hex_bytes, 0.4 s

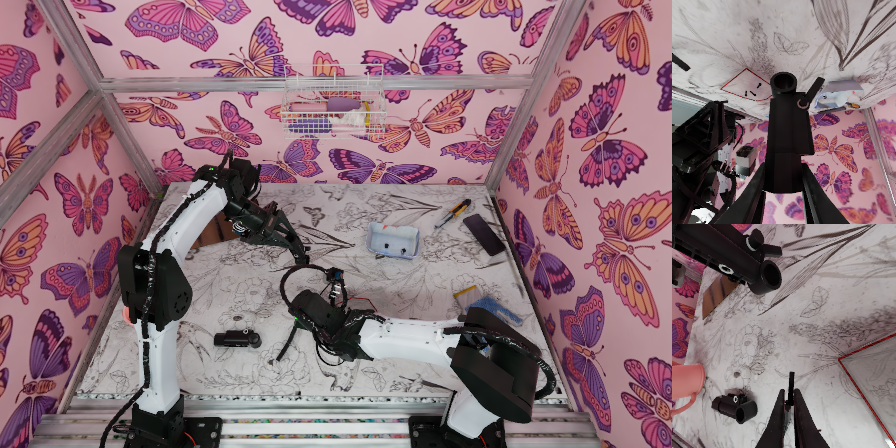R -67 785 372, -34 68 65, 87 49 -5, 7. L -117 694 503, 74 66 -14, 24 -6 97, 30. Camera 884, 0 78 62, 100 1 0

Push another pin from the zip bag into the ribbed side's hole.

8796FE8FF8BC8828EEFFF7F180D7F57F1807803FFF
